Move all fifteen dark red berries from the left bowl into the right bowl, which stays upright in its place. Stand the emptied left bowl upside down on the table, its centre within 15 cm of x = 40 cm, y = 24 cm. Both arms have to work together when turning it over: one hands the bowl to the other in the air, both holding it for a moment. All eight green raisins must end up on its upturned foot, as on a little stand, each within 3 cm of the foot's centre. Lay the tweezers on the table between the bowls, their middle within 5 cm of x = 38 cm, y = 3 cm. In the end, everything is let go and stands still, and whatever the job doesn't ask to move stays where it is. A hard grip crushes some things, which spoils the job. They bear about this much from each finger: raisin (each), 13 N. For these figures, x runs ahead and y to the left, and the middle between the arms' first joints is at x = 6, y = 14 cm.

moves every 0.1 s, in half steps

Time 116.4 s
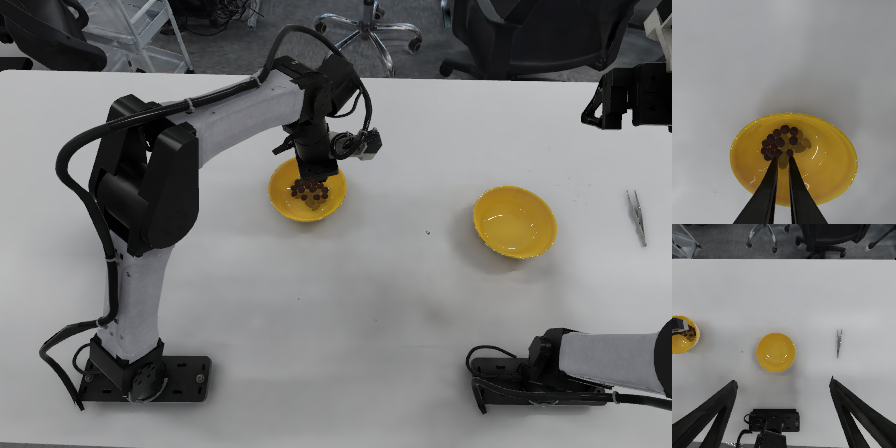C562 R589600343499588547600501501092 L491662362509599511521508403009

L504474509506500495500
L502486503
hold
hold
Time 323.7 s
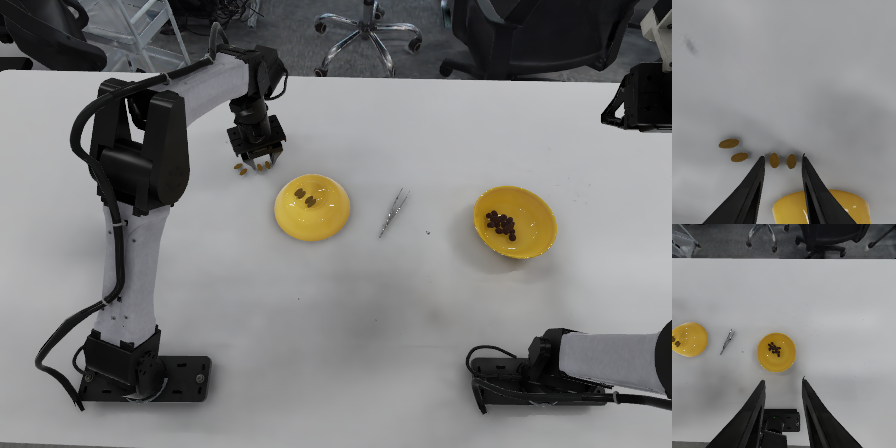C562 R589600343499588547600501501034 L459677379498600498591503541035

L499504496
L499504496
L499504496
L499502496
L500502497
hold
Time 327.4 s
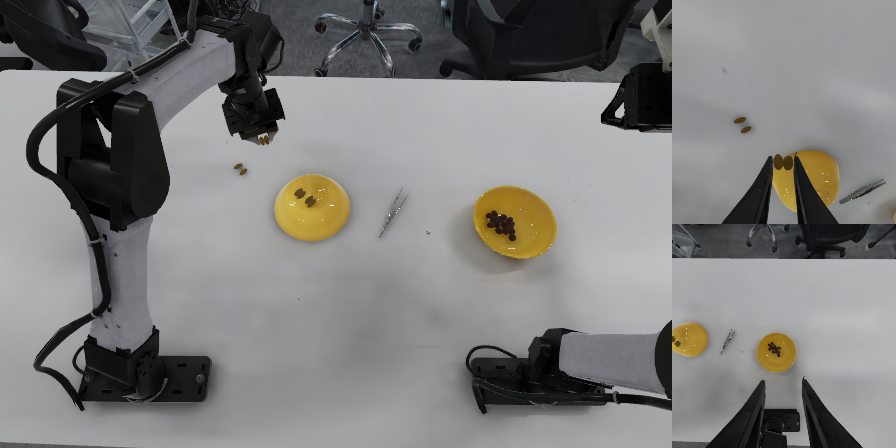C562 R589600343499588547600501501034 L462659381503599512594493533019

L543508451493556508500
L539512451493556508500
L536514448492556509500
L537512450490558507500
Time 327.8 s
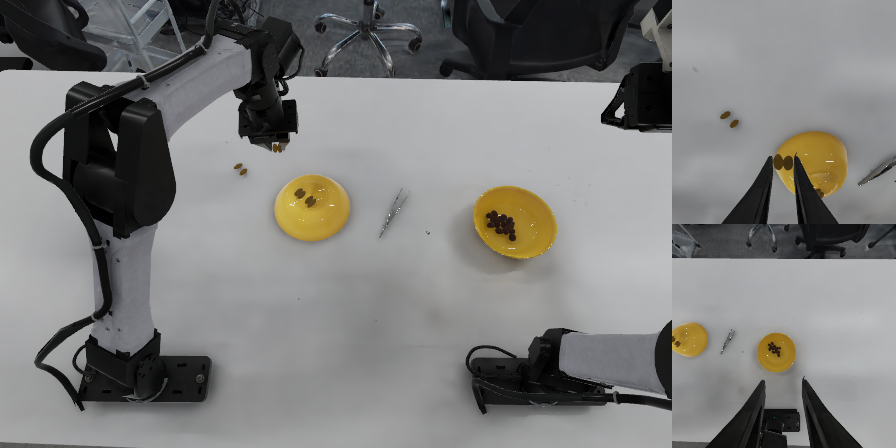C562 R589600343499588547600501501034 L470658375503599510600496505019

L537512450490558507500
L539512451492558506500
L540510450492558506500
L539510449492558506500
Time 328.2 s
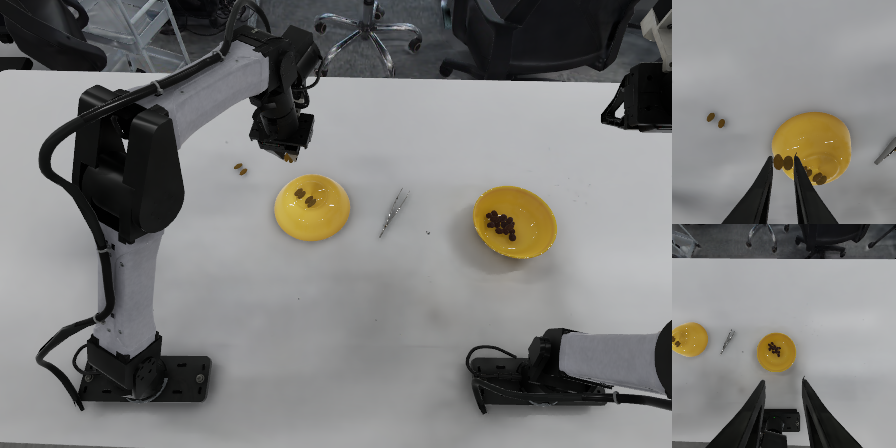C562 R589600343499588547600501501034 L476658369502600507598500479019

L539510449492558506500
L539510451492558506500
L537514453492554506500
L532518459492550506500
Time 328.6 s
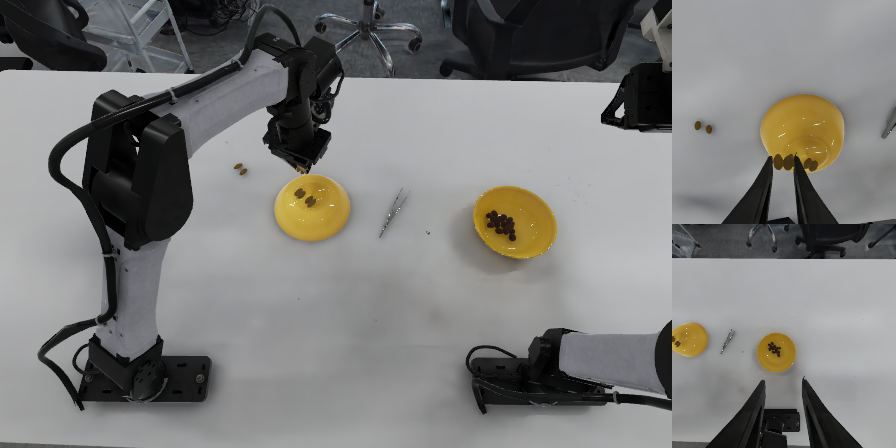C562 R589600343499588547600501501034 L482658363501600505590501457019

L522518469494538505500
L512526479494526505500
L505532484492518506500
L502538483490514507500
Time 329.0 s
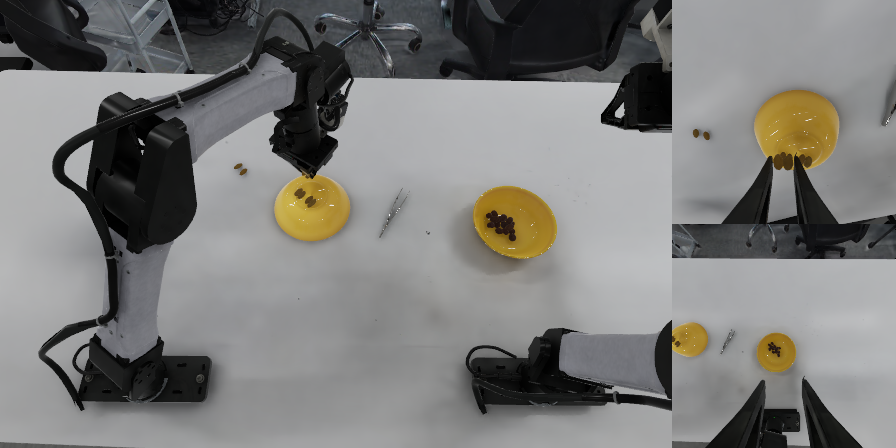C562 R589600343499588547600501501034 L485658361501600504584502445019

L504544482490512507500
L504550482490512507500
L501556482488510507500
L501560482486510508500
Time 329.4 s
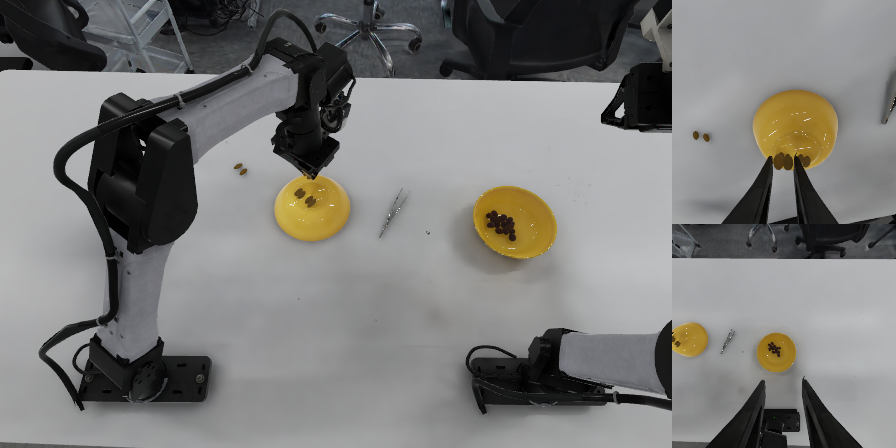C562 R589600343499588547600501501034 L485658361501600505582502443019

L498558481486508508500
L498556481488508507500
L500550483488508507500
L498548481488508507500
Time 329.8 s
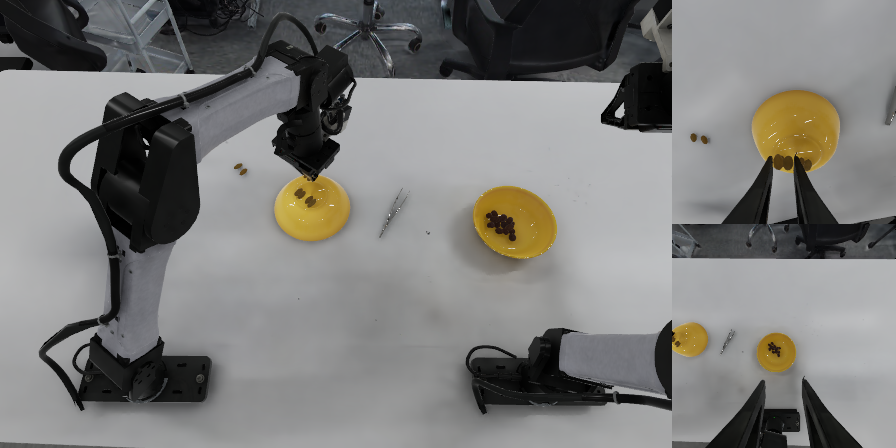C562 R589600343499588547600501501034 L485660361500600504582502443019

L498548481488508507500
L498546481488506507500
L500540483489506506500
L500526490495504504500
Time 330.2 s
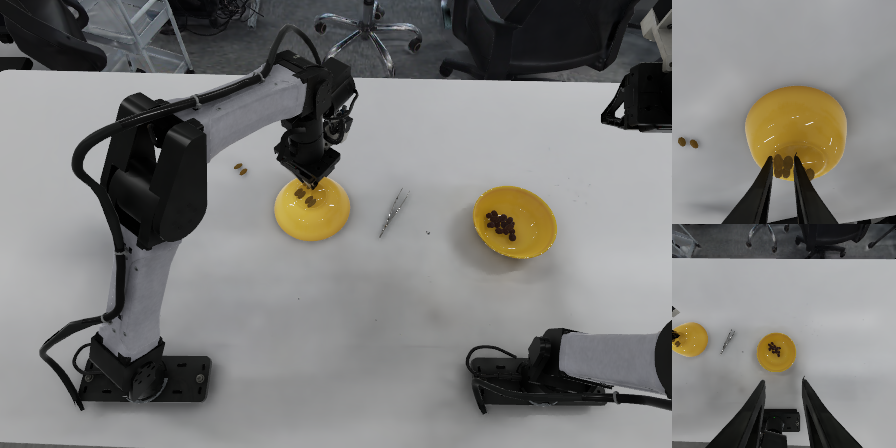C562 R589600343499588547600501501034 L485665359497600499580502440019

L501510494
hold
hold
hold
L500500500500500500505
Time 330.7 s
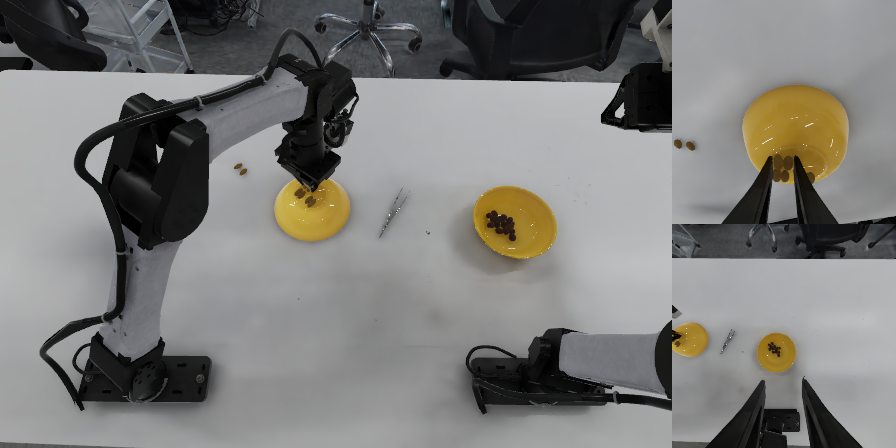C562 R589600343499588547600501501034 L485666358497600499580502440019

L500500500500500500505
hold
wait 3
L500470503505500494500
L499442508513500490500
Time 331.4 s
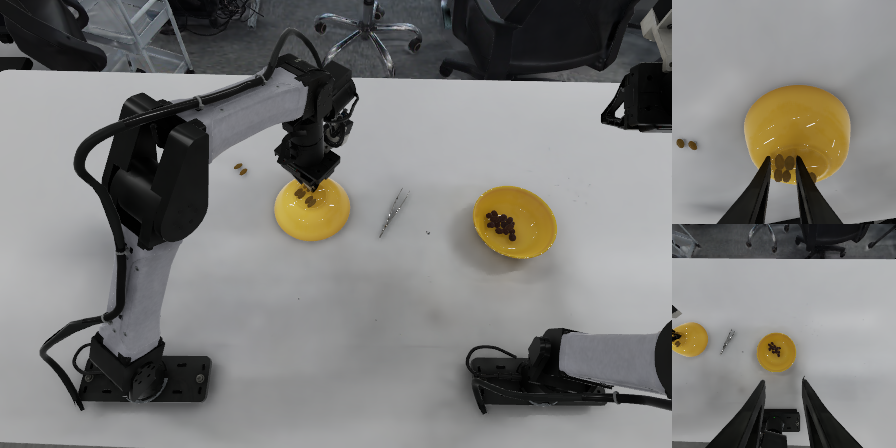C562 R589600343499588547600501501034 L485665358496600500580503440023

L479436518513502490521
L460430530513502490521
L437444539512504493510
L416460545509502496500
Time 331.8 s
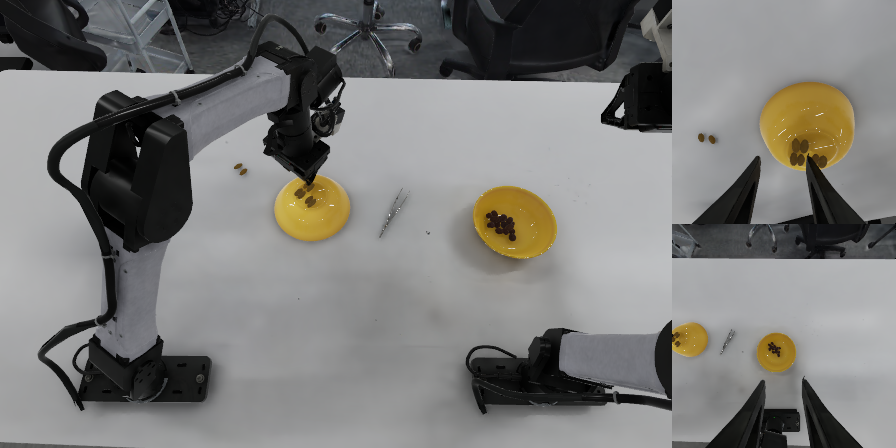C562 R589600343499588547600501501034 L479660362499600503579503438043

L417470539508504497500
L421472541510508497500
L423468540510510497500
L425466541510508497500
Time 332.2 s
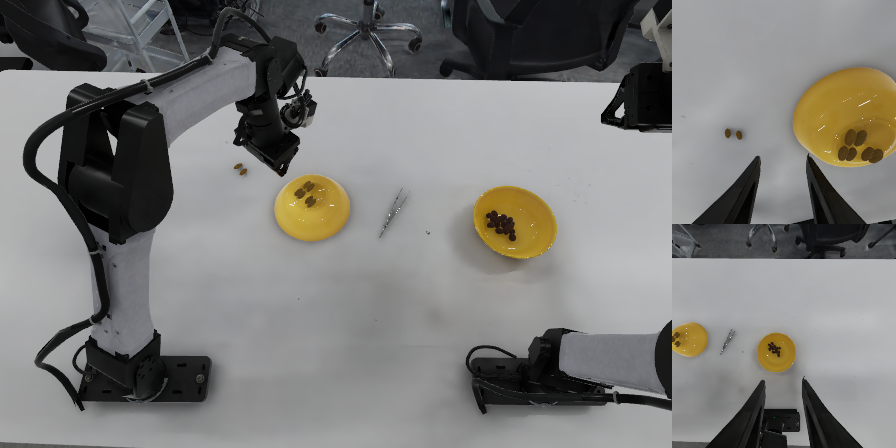C562 R589600343499588547600501501034 L466661367498600503577503437044

L421468541510508497500
L419472543510508497500
L426472538510508497500
L433490535507508500500
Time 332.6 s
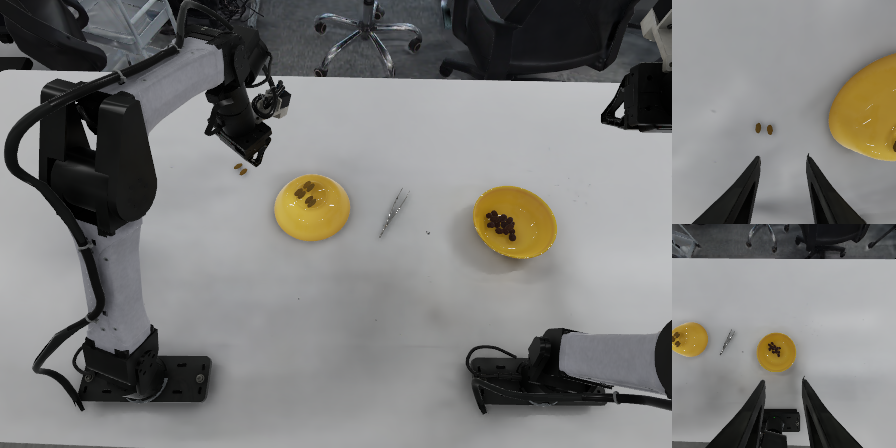C562 R589600343499588547600501501034 L454661373498600504576504435044

L447506529504508499500
L457512522502506499500
L470528513497504500500
L480538507493502500500
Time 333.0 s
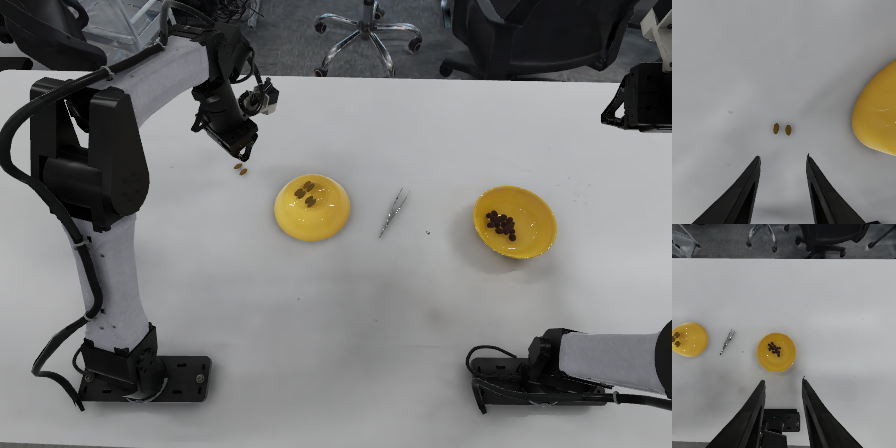C562 R589600343499588547600501501034 L449663376499600506573505432044

L487540502493500500500
L488534504
L488524504497496500500
L488520504
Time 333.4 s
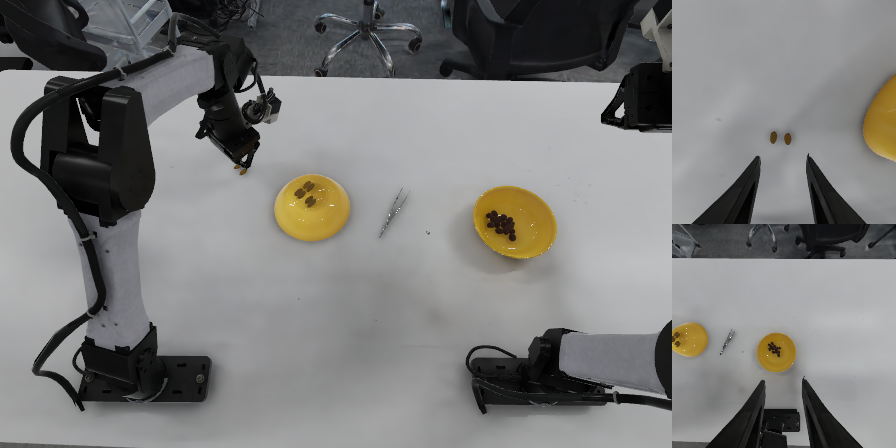C562 R589600343499588547600501501034 L449668376498600504572504431044

L488520504496496501500
L487520502494496499500
L486520505
L488512507
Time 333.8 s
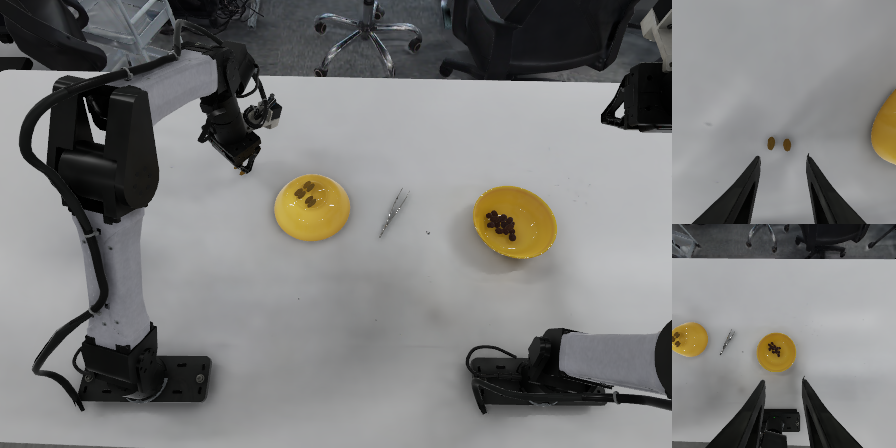C562 R589600343499588547600501501034 L448672375498600501572503431044

L488506507
L489504506
L488504504
L488504504
L490504503
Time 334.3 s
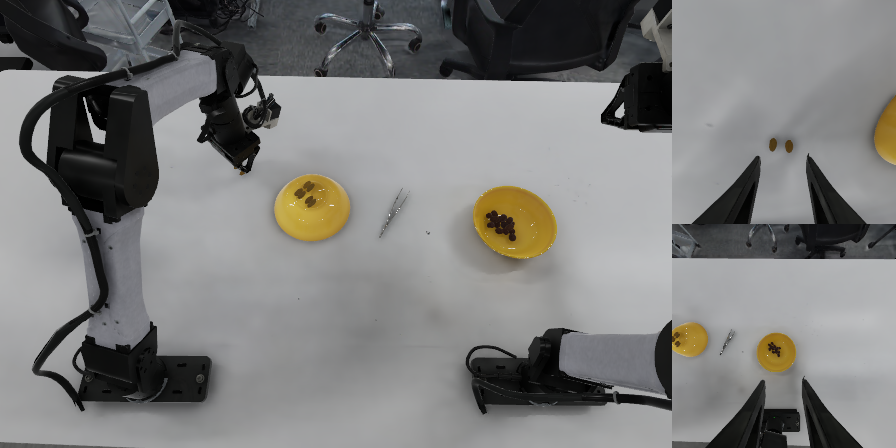C562 R589600343499588547600501501034 L448672376498600502573503432044

L492502503
L497502502
hold
hold
